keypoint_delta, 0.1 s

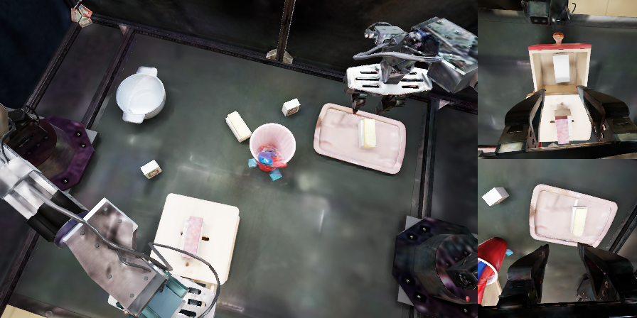R 272 582 315, 0 100 -2, 100 0 -3, 44. L -105 574 -50, -1 99 -14, -98 2 18, 48. Camera 723, 0 94 33, 100 0 0

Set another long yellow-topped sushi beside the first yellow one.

R547519497501501504500501493 L499502498494500500503500498
